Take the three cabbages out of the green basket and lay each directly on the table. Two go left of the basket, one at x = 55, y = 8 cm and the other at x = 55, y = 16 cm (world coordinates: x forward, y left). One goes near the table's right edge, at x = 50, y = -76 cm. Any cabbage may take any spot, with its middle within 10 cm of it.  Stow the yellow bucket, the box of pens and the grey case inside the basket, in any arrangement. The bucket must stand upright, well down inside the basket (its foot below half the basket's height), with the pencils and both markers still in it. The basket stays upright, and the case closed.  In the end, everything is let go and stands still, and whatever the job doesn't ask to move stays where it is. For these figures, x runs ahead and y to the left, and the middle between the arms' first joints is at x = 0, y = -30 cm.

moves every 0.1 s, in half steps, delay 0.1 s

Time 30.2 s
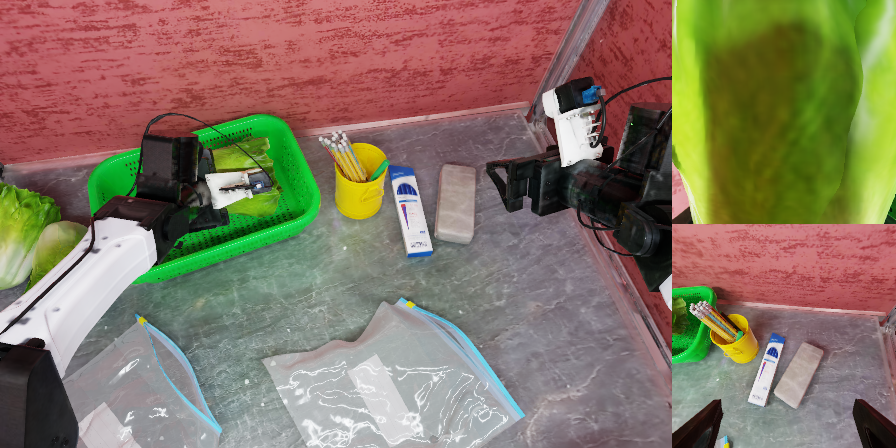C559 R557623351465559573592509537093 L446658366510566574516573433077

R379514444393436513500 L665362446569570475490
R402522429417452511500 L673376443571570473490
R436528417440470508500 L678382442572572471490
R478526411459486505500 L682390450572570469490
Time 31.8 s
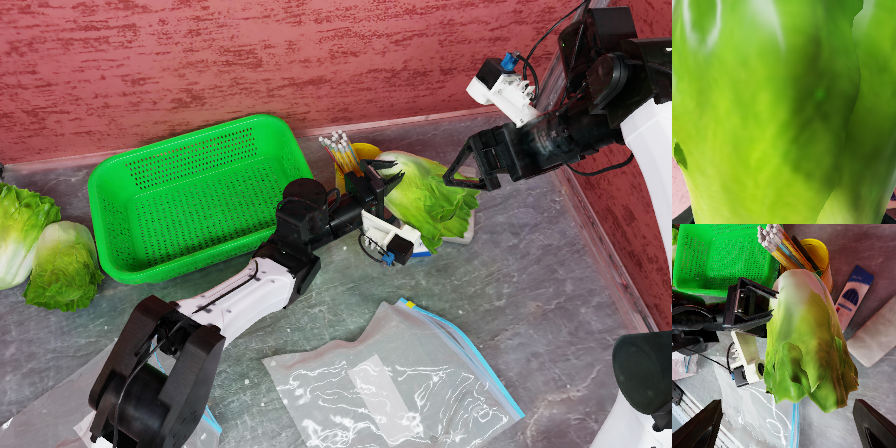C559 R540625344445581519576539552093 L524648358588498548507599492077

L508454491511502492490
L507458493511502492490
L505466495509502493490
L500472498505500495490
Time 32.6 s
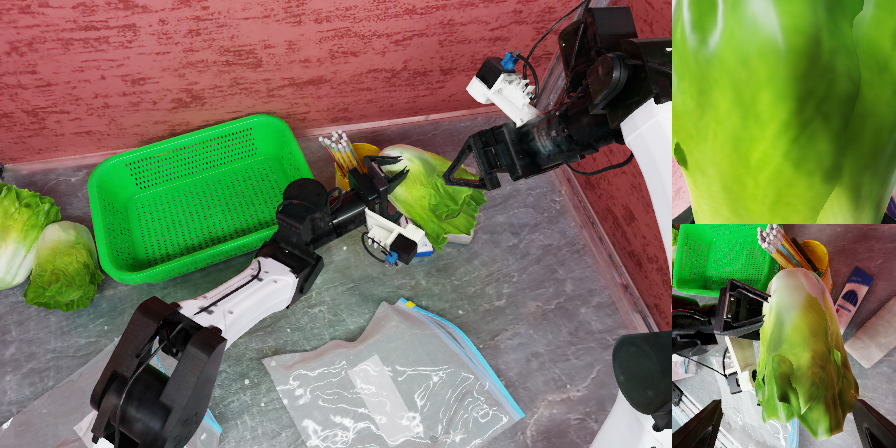C559 R540625344445581520576539552093 L526643357588492546510599497077

L498494500
L498494500
L498494500
L498496500
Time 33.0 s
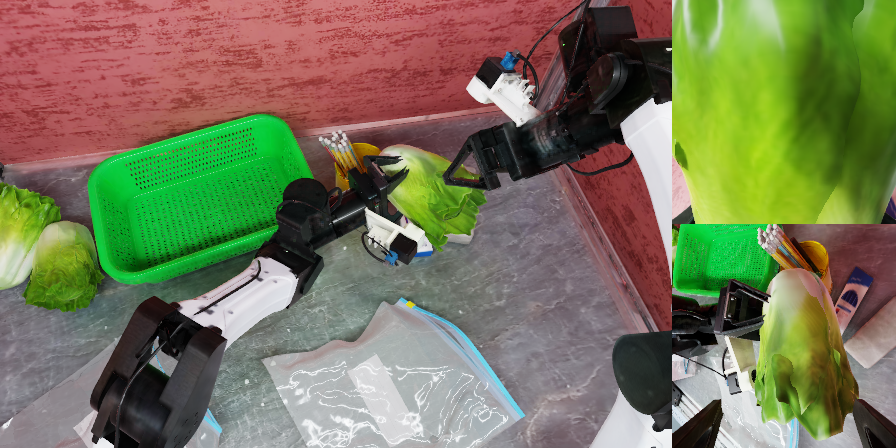C559 R540625344445581520576539552093 L526643357588492546510599497077

L498496500
L498496500
L498496500
L498496500
L498496500
R485522506 L498496500
R469544513
R459558518
R451558527504502499500 L500506502
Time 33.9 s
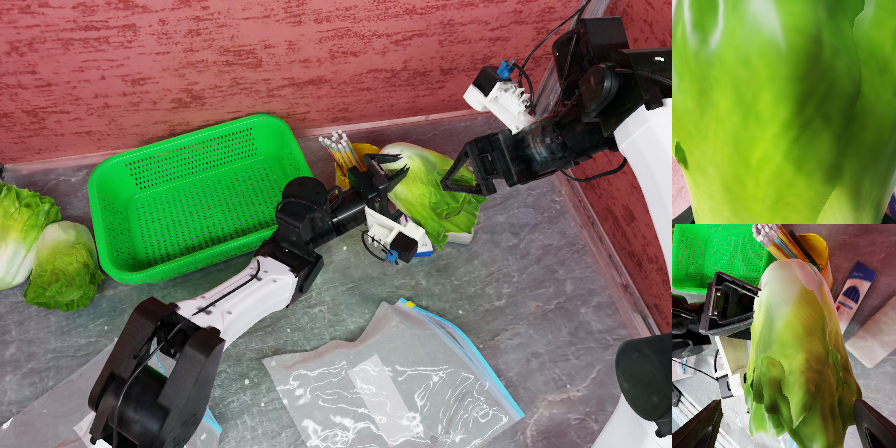C559 R539630344445582518576540551093 L526642357588492546511599497077

R455546529506504499500 L500508502
R461536530508506499500 L500506500
R464528524508504501500
R463526518506500501500
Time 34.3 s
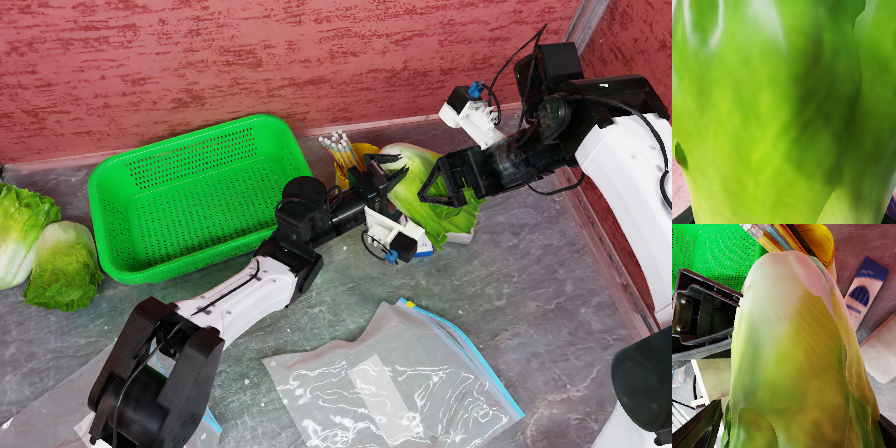C559 R534639347446582519577539550093 L525643357588493547510599496077

R468514513
R472504508
R475502504
R477502502
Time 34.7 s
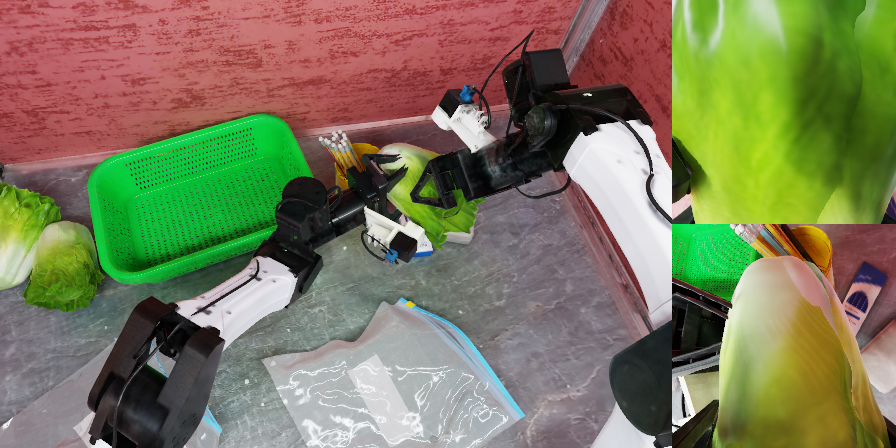C559 R533641349447582521578537550093 L525643358588493548510599496077

R478502500
R478502500
R478502498
R482502499 L503500496
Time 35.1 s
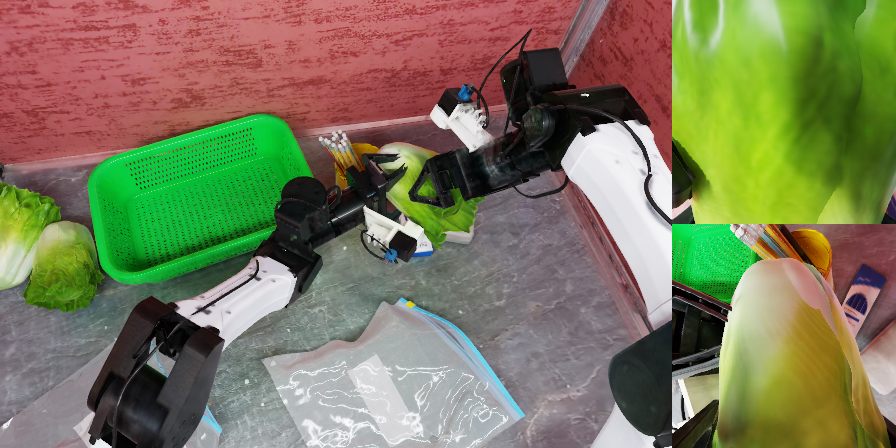C559 R532641349448582522578536550093 L525643358587492548510599497077

R485502495 L505502495
R486502496495496503500 L507502495
R486504496495496503500 L507502495
R488502496497496504500 L507502495
R488502496497496504500 L507502495
R488502496495496503500 L507502495
R488502496 L507502495
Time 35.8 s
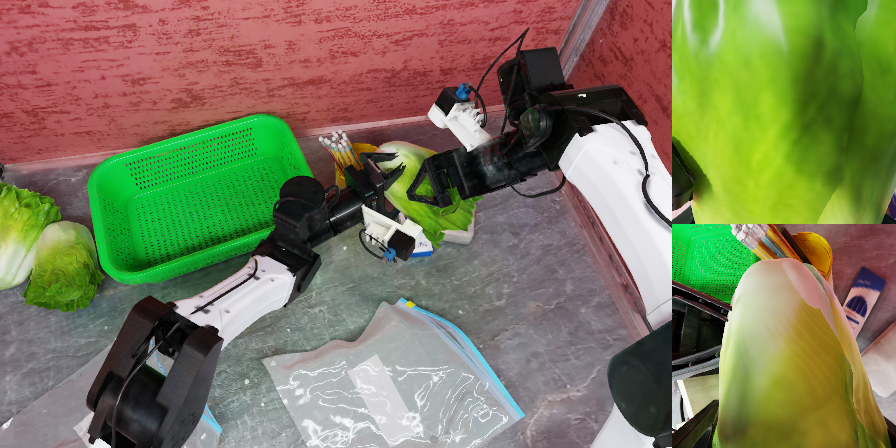C559 R532641349448582522578536551093 L524642358587492548511599497077

R491502494 L507502495
R491502492 L509500493
R493500493 L509500493
R493500493 L509500493
R493500493 L507500493
R493500493 L507500493
R493500495 L507500493
R493500495 L507500495
R495500495 L507500495
R493500495 L507500495
R493500495 L507500495
R493500495 L507500495
R495500495 L507498495
R493500495 L507500495
R493500495 L507498495
R492500497499498504460 L507498495
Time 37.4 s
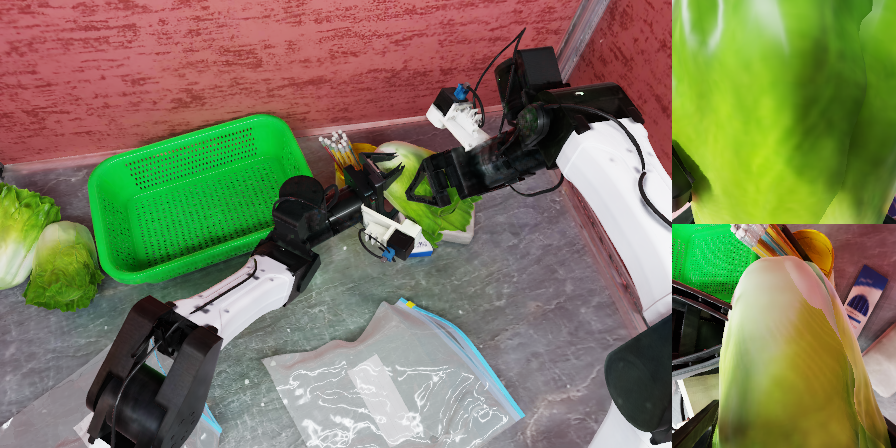C559 R531641349448583521578536550093 L524643358587493548510599496077

R492500497499498504460 L507498495
R487498494499496506460 L507502495
R487496494499496506460 L507500495
R487496494499496506460 L507500495
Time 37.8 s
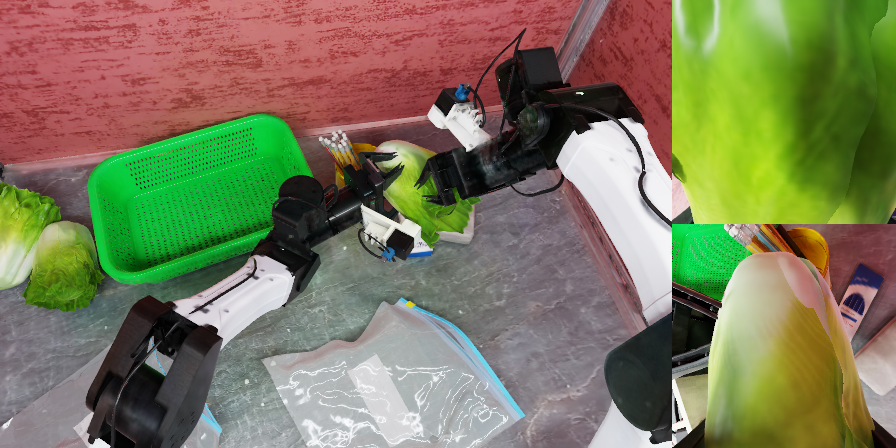C559 R532642350449583522579535550077 L524643358587493548510599497077

R487496494499496506460 L507500495
R487496494499496506490 L507500495
R487496494499496506490 L507500495
R487496494499496506490 L507500495
R487496494499496506490 L507500495
R487496494499496506490 L507500495
R487496494499496506490 L507500495
R487496494499498506490 L507500495
R487496494499496506490 L507500495
R487496494499496506490 L507500495
R487496494499496506490 L507500495
R487496494499498506490 L507500495
R487496494499496506490 L507500495
R487496494499496506490 L507500495
R487496494499496506490 L507500495500502500517
R487496494499496506490 L507500495500502500517
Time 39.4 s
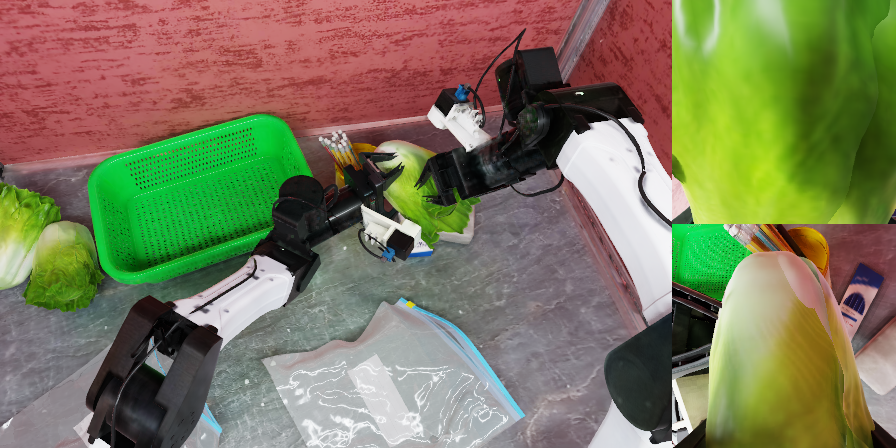C559 R532642350449583522579535550077 L524643358587493548510599497077

R487496494499496506490 L507500495500502500516
R519500509505506497490 L491506509
R518498511506506499490 L488506512
R518496511507506497490 L488506510
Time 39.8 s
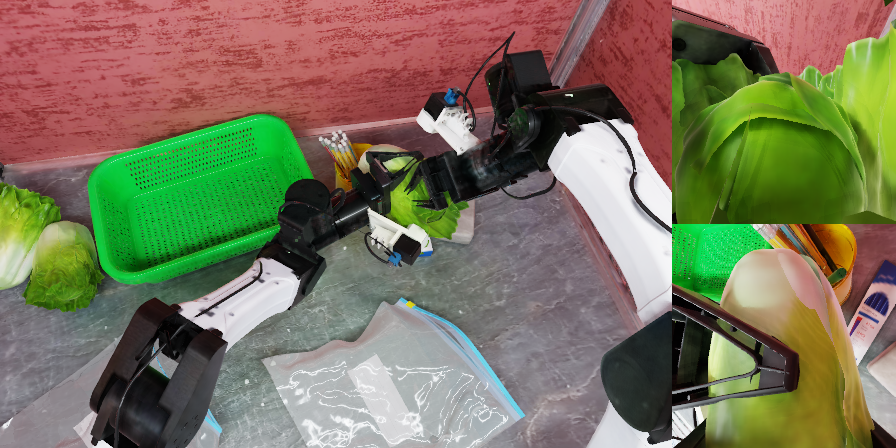C559 R528642348445581517575540552077 L527642356588492546511599498092

R545502520504516499490 L469506501496496501500
R570508530504526503490 L451506492494494501500
R614520545503542507490 L428504482486490500500
R656524564507558507490 L409494485480484497500
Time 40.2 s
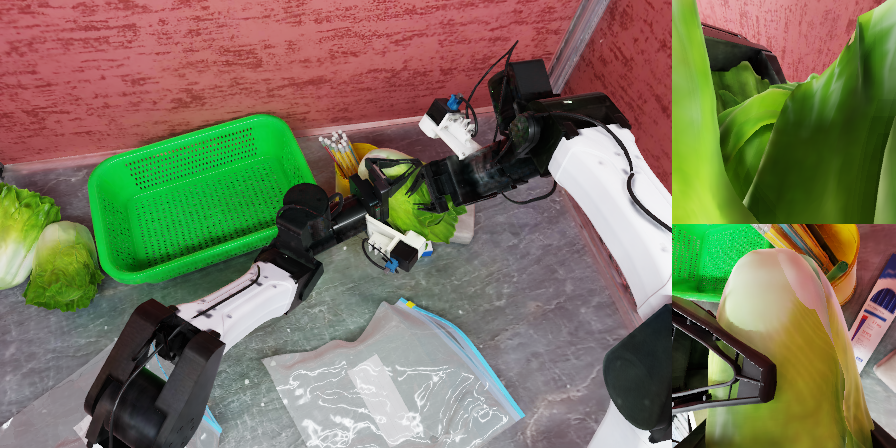C559 R529645348441579516574546549077 L525645353589495545509599494092

R680522576511568506490 L396480491471478493500
R682520578511570508490 L383472499463472490500
R670520576513566510490 L368478503447464489500
R666524576512564512490 L360492502435460489500
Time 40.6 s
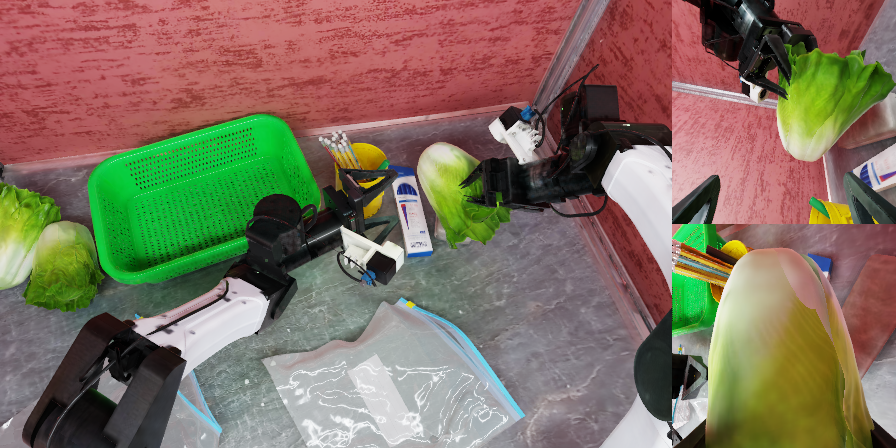C559 R553653355440574531580554524077 L515641346587500549511598481092

R655538570512560512490 L346508497423452488500
R646550564508556511490 L337518496419446487500
R627564557505548509490 L327530490417440485500
R615566553503542507490 L322538487417438485500
